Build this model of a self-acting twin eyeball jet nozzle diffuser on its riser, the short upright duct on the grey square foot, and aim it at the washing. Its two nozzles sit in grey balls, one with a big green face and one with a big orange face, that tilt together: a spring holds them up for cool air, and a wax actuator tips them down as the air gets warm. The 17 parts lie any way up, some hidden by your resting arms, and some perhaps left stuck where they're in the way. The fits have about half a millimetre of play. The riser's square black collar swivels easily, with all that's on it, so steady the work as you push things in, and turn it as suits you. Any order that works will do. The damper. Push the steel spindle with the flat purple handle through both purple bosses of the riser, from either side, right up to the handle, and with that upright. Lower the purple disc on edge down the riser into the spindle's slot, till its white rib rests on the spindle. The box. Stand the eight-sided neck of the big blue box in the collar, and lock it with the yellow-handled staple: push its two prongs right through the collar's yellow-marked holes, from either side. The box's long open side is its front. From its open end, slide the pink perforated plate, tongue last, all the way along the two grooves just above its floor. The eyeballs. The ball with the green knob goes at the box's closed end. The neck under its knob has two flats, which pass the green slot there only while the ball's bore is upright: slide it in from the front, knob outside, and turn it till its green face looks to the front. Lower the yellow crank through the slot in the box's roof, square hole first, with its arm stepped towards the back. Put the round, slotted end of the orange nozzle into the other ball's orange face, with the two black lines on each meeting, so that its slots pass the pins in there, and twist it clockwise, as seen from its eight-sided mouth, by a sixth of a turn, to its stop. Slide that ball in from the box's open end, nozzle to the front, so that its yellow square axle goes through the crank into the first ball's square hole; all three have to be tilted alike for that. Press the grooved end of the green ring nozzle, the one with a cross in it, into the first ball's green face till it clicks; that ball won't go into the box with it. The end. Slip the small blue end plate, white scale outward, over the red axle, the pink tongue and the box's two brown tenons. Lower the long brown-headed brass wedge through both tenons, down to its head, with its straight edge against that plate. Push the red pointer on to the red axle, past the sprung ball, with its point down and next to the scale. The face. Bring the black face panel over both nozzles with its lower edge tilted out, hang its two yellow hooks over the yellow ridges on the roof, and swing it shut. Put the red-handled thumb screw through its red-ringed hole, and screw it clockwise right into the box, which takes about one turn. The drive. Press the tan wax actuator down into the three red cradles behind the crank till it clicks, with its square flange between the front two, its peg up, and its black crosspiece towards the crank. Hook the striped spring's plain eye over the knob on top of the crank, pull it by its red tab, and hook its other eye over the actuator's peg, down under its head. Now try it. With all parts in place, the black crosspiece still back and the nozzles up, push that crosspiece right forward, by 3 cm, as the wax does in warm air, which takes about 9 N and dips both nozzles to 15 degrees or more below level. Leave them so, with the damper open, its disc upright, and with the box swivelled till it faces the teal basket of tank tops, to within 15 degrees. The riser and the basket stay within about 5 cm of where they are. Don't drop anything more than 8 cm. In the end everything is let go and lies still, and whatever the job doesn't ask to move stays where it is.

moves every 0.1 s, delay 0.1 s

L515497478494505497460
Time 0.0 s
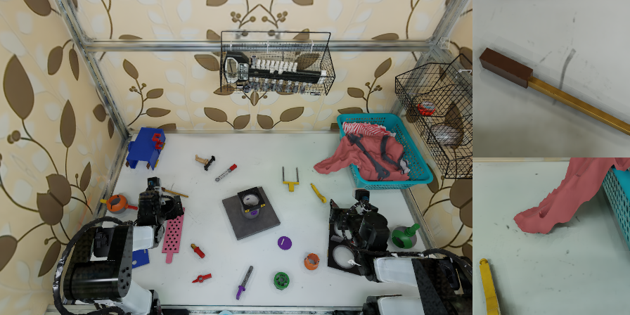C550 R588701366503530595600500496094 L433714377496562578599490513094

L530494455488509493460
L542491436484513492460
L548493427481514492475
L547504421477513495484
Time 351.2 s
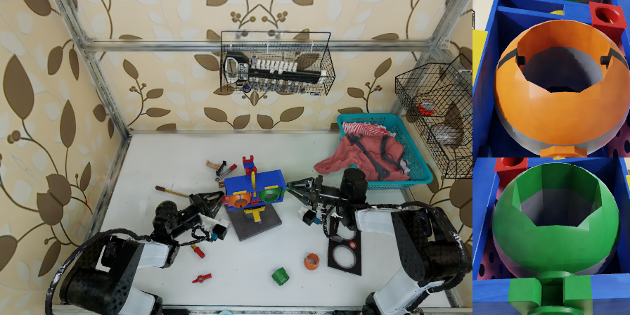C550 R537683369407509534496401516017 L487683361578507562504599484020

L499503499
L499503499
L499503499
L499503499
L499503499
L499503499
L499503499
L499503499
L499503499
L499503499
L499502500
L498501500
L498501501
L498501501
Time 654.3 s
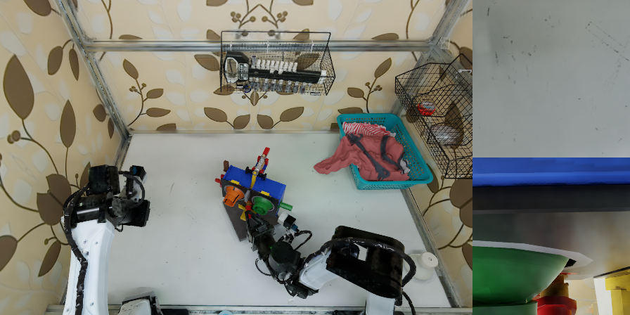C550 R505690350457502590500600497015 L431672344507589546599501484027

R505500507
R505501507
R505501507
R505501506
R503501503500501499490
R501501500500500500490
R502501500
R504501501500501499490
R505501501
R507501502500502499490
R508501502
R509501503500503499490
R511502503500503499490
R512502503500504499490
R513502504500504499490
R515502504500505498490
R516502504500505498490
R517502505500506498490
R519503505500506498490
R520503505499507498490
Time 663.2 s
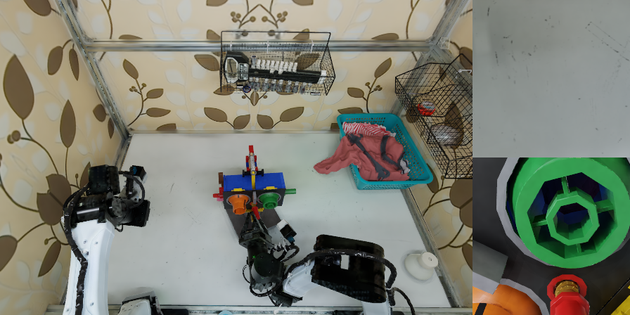C550 R510689348496500600559581502031 L431672344507589546599501484027

R504510501501503411500
R504510501501503410500
R503510501501503410500
R503510501501503411500
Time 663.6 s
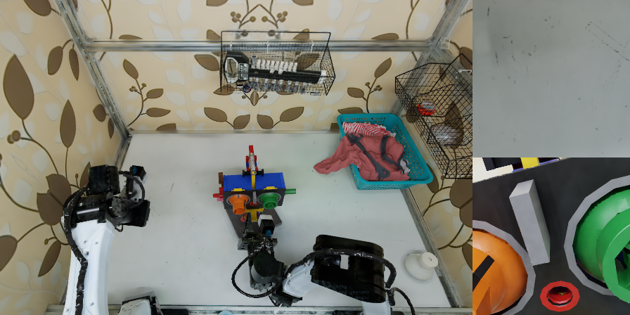C550 R510688348497499600599514503031 L431672344507589546599501484027

R503510501501503411500
R503510501501503411500
R503510501501502412500
R503510501501502412500
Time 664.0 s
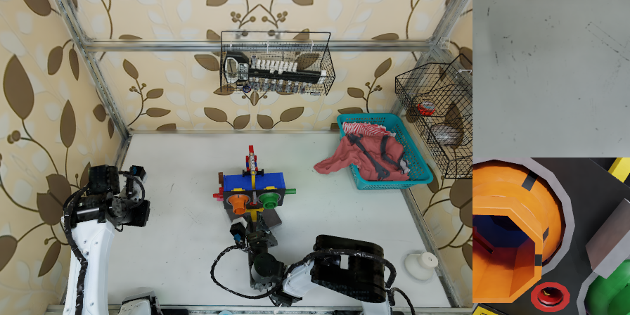C550 R510688348497498600578438501031 L431672344507589546599501484027

R503510501501502412500
R503510501501502411500
R503510501500502434500
R503510501500501458500
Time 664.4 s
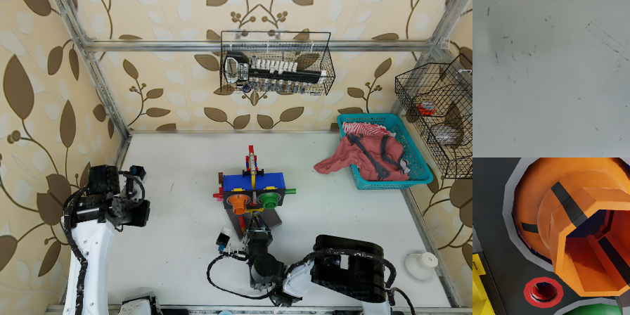C550 R510688348496498600511401498031 L431672344507589546599501484027

R503510501499501476500
R504510501499501486500
R504510501499501491500
R504510501499501493500
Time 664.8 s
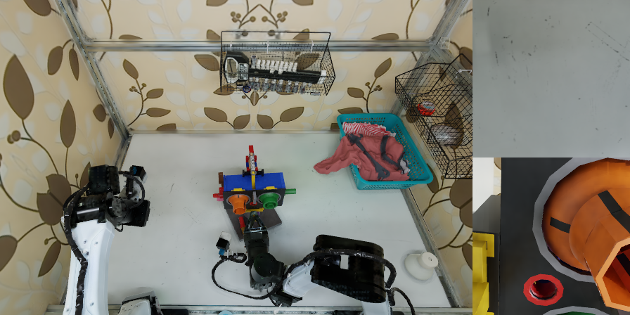C550 R510688348496498600487401497031 L431672344507589546599501484027

R504510501499501495500
R503509501499501497500
R503505501
R502502501
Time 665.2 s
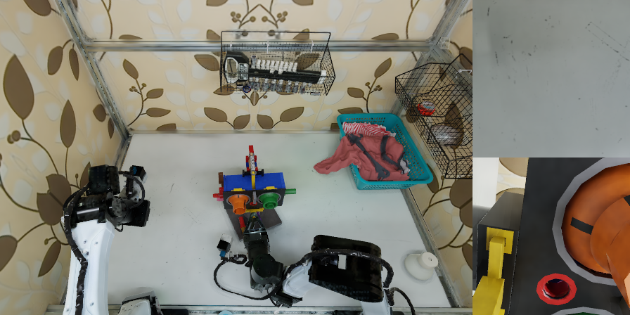C550 R510690348496499600482402498031 L431672344507589546599501484027

hold
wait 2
R502500485 L516500496493494500500
R504500471 L533500491485488500500
R528493471496502505500 L547500487482482503500
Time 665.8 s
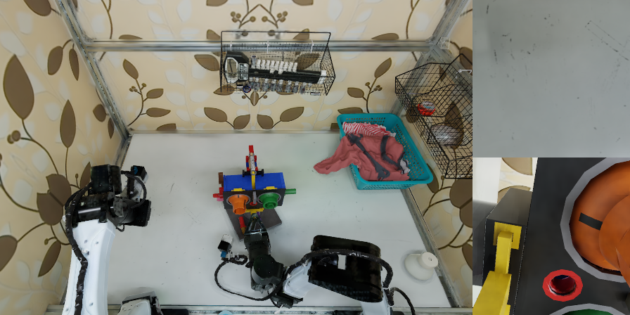C550 R511691346497499600480402498031 L434672344507590543599500484027

R550483479493503511500 L545501483482474507500
R573473492486508518500 L540503479488469512500
R579473499482510523500 L535502479494467517500
R580488500474512523500 L533502482505468518500
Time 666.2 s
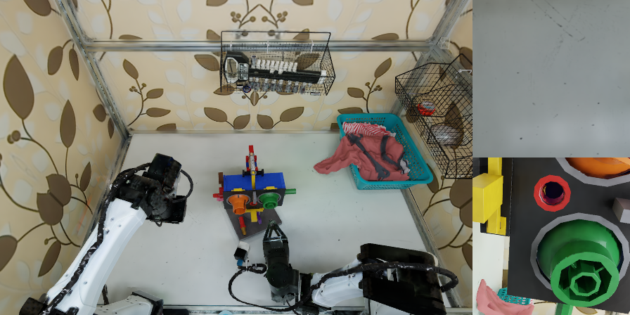C550 R527682340499506600497400506031 L458673339496596527600505494027

R588502498467513522500 L531502485513469519500
R593502496462516527500 L528508489521473518500
R597494493459520534500 L527513493526476516500
R597492489459525540500 L525521497529481513500
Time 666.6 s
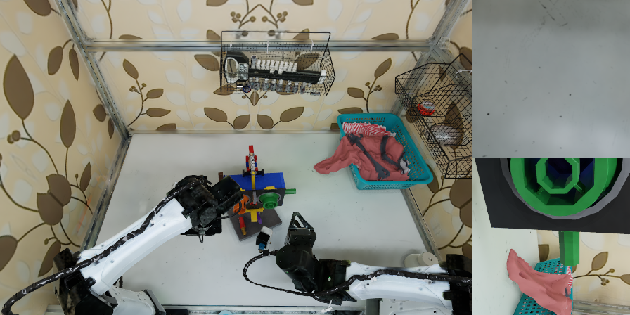C550 R542681343505523597510403522031 L472676334478592534598519510027

R592496484458526541500 L523528499531485512500
R579503479461526540500 L524532500532489509500
R559509476464522538500 L528531502534493506500
R541512477469518536500 L531530502535497502500
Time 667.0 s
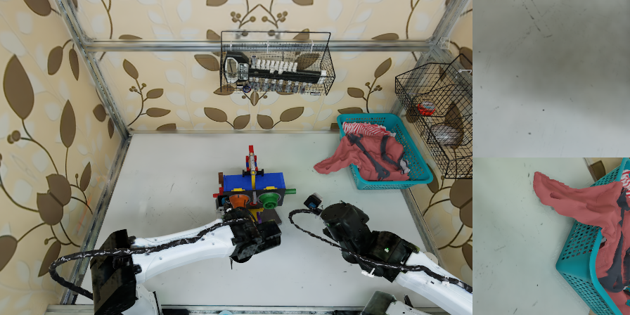C550 R572673345519555582557427536031 L484688330465578551593526525027

R532506480474518537500 L533529503535501499500
R527498484479519538500 L534529502535504497500
R522493488483519539500 L536529502536507494500
R515491490486517537500 L534525501533509493500
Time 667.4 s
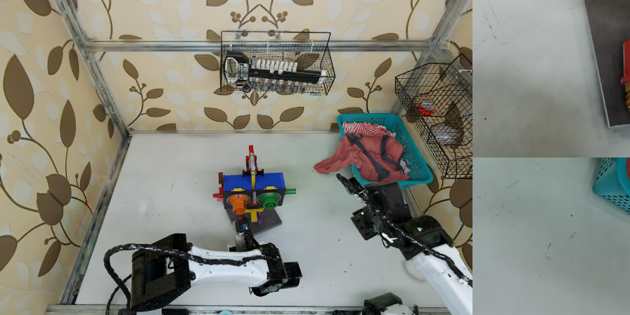C550 R589675341517579559587460529031 L495701328466561572594518529027

R510490491489515534500 L531521501531511492500
R500491493493510527500 L523511503525509493500
R495491494496506521500 L516505504520508495500
R490492494499501514500 L508499504514505499500
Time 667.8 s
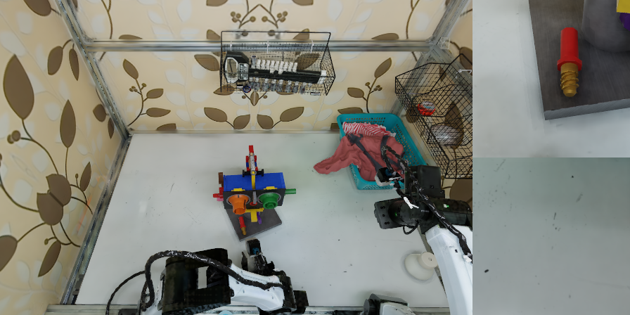C550 R598675340505589546599489510031 L505710327477544587597503524027

R490491496501499509500 L502496503510504502500
R491491497502498506500 L498496502507503504500
R492490499503498504500 L497496502506503506500
R493490499503499503500 L495497501505503507500
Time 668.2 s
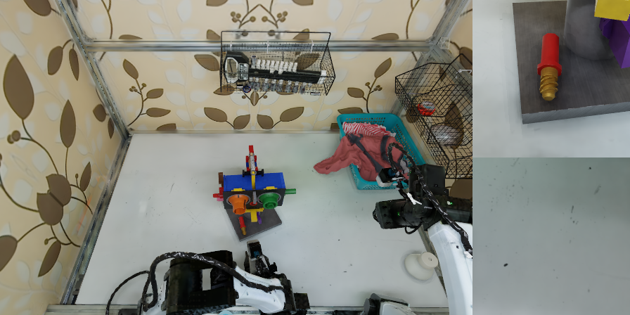C550 R597675339499590544600497509031 L507710328481540590597496523027

R494490499503499503500 L495497501505502507500
R495490500503499502500 L494498501504502507500
R497492499 L495499500503501506500
R498496499 L496498500502501504500
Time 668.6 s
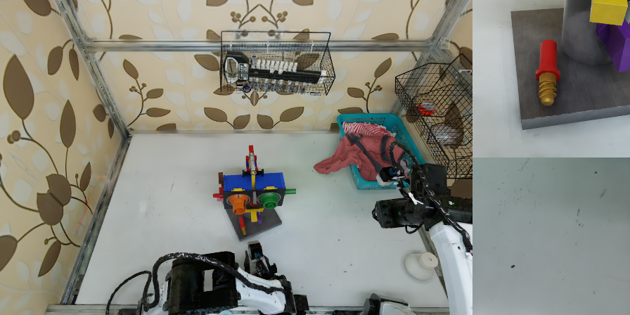C550 R596673339497589545600499510031 L507710328481536591598498521027

L497498500
hold
hold
hold
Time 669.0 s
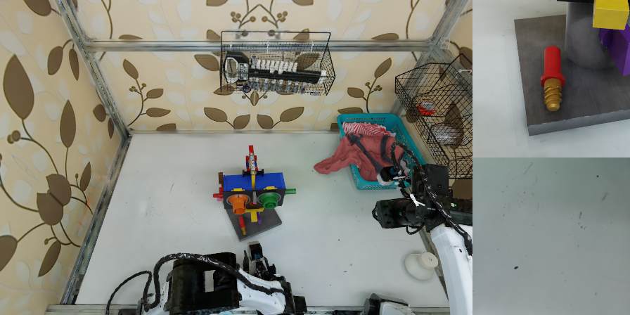C550 R595672339496588547599499510031 L506709328481534592598501520027

hold
L499503507
L498505513
L499506518
L501505523500499497500
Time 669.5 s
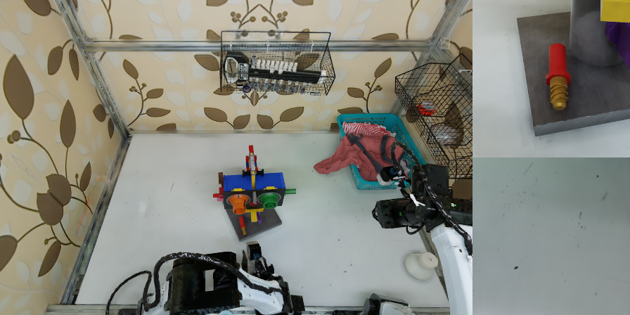C550 R595672339496588547599499510031 L504711329480534592598504520027

L504502524500499495500
L506500524500500494500
L507499523501501493500
L508498523501501493500
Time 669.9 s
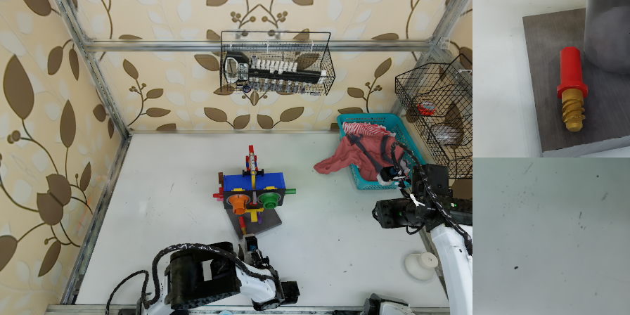C550 R595672339496588547599499510031 L502715336477535591597506522027

L509497522502501493500
L510496521502501493500
L510495520502501493500
L510494519502501493500
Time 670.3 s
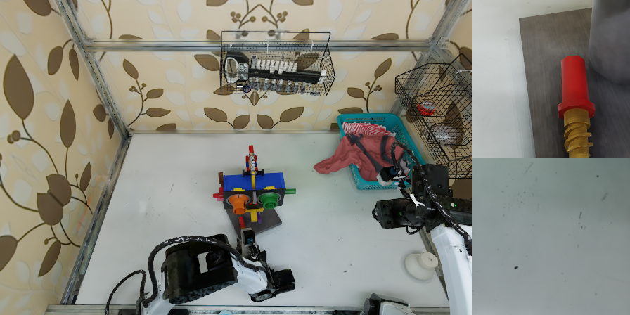C550 R595672339496588547599499510031 L500718342477536591597507522027

L509493517502501493500
L507494519502500493500
L504495520502498493500
L503496522502497493500
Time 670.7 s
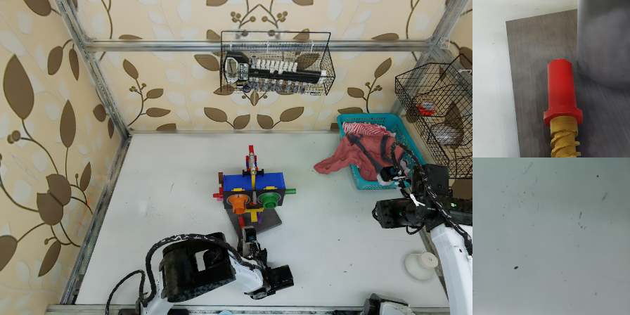C550 R595672339496588547599499510031 L502718343480535592598508518028

L502496522502496491500
L502496522502496490500
L502496520501496490500
L502496519501495490500
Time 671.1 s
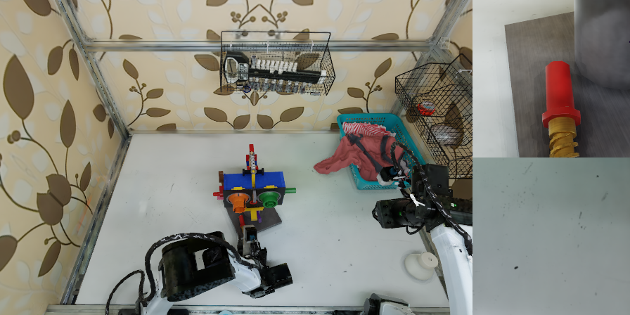C550 R595672339496588546599499510031 L502718344481534592598510517028

L502497518501495490500
L502497517501495490500
L502497517501495490500
L502497517501495490500
L502497517501495490500
L502497517501495490500
L502497513500496492500
L502497509500497494500
L502498505500498496500
L501498501500499498500
L502496500
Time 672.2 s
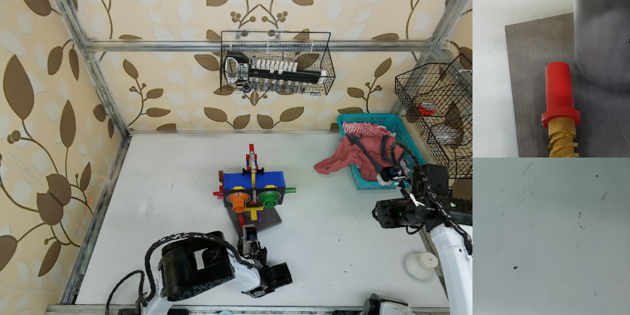C550 R596672339496589546599499510031 L502718344481534592598510517028

L503495498
L505491499500498495500
L508488501501497492500
L510485502501497489500
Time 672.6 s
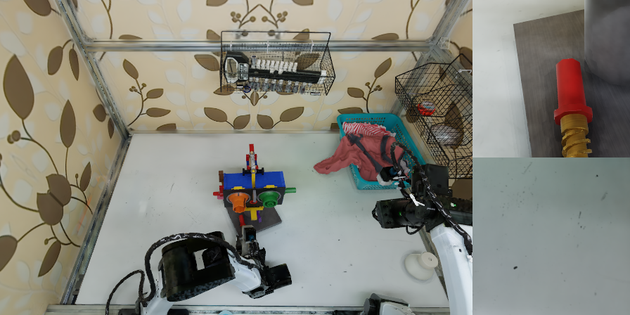C550 R596672339496589546599499510031 L500718343479534592598512518028

L511484502501497487500
L510486502501498489500
L511487502501498489500
L511488502501499490500
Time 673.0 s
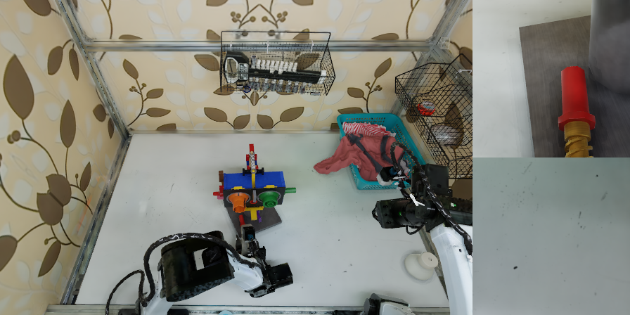C550 R596672339496589546599499510031 L500716343478534591597509521028

L511489502501499491500
L511490502501500492500
L511490502501500492500
L510491502501500492500
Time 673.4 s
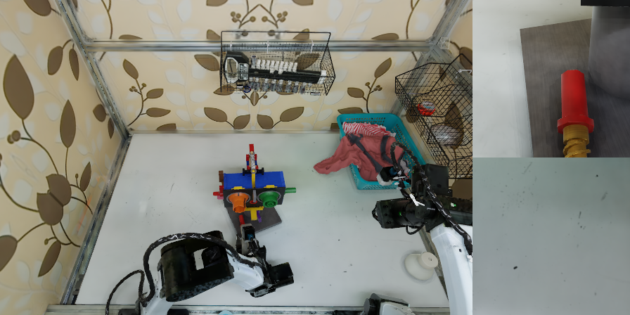C550 R596672339496589546599499510031 L501715344477534591597507522028

L508494501500500494500
L506498501500500496500
L503501500
L501502500
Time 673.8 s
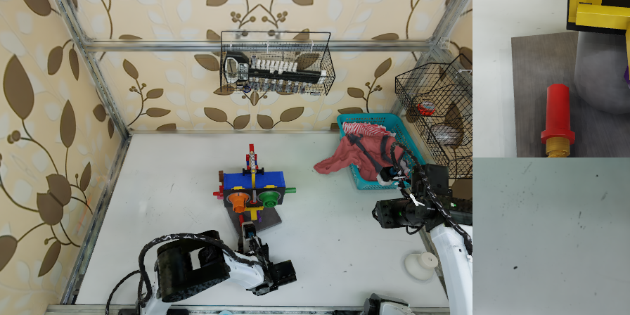C550 R596672339496589546599499510031 L503713344479534592598501522028

L500503499
L500502499
L499502500
hold
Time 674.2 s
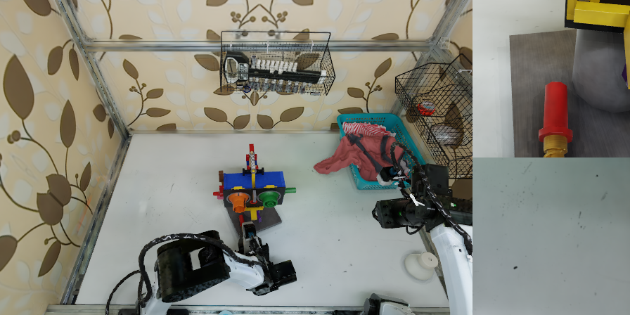C550 R596672339496589546599499510031 L503713344480535592598500522028

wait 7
L499502502
L498503504
L498503506
L496504508
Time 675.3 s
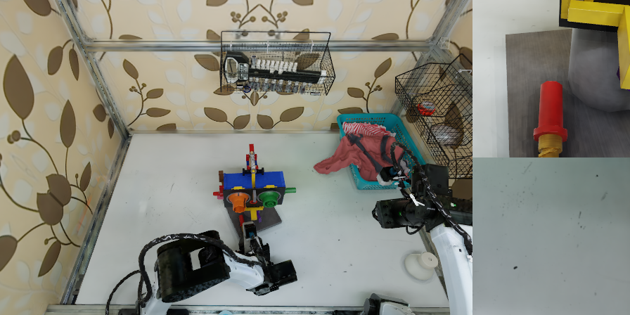C550 R596672339496589546599499510031 L504713344480535592598500521028

L496504509
L497504509
L498504509500501500500
L498504509
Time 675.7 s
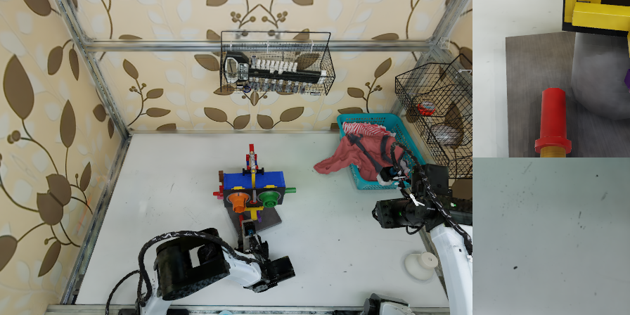C550 R596672339496589546599499510031 L503714347480535592598500521028

L498504508
L500503507
L500504506
L499505505
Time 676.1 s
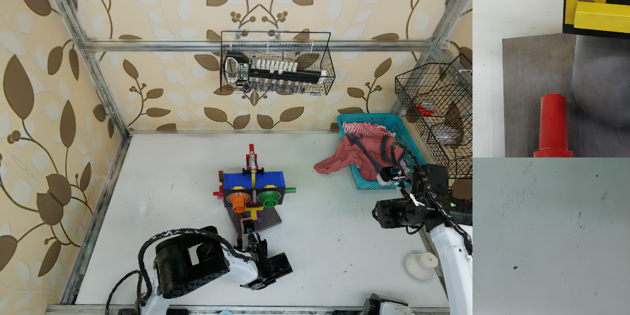C550 R596672339496589546599499510031 L503715348481535592598500520028

L498506505
L498507505
L497508504
L497508503
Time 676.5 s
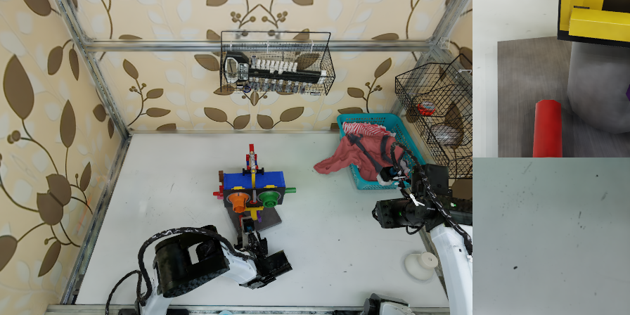C550 R596672339496589546599499510031 L503715350482534592598499520028

L496508502
L496508501
L496508501
L496508501
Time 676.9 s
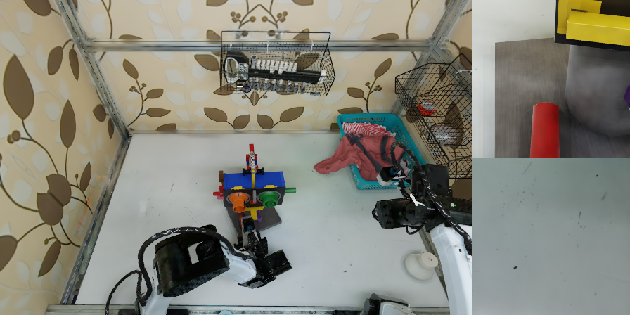C550 R596672339496589546599499510031 L503715350482534592598498520028

L496507501
L497504500
hold
hold
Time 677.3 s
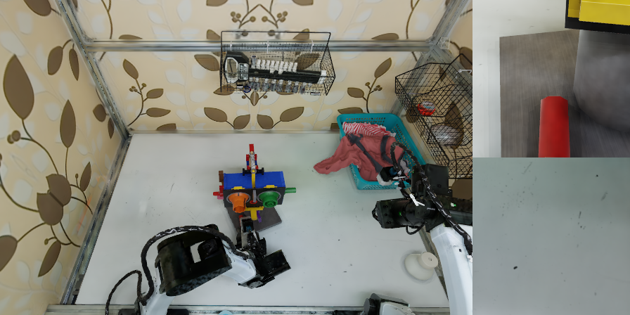C550 R596672339496589546599499510031 L502717350481535592598500520028

L501500500500500500472
L501500500500500500472
L501500500500500500487
L501500500500500500487
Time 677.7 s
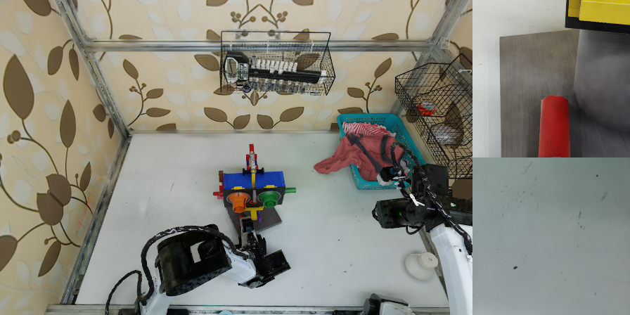C550 R596672339496589546599499510031 L502717350481535592598500520014

L500500500500500500487
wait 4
L501497498
L502495496
L502493491
L503490488
L504488484
L504485483
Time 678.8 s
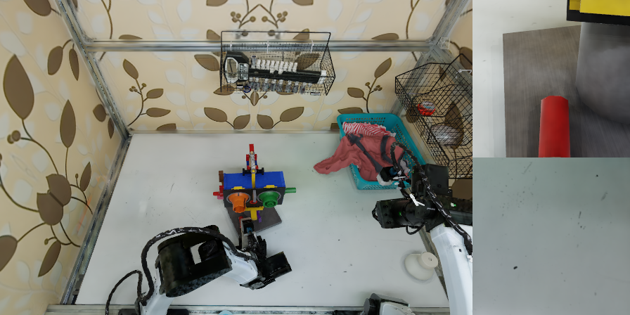C550 R596672339496589546599499510031 L502717348480535591598502520014

L504482480
L503480478
L502478478
L500479479502499499490
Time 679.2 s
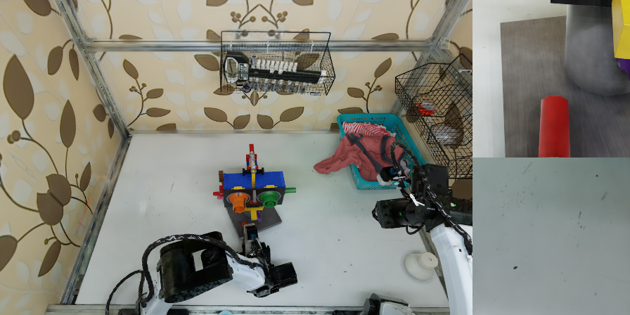C550 R596672339496589546599499510031 L505715342482537591598501519014

L497481484
L496483488
L496486493
L498488497
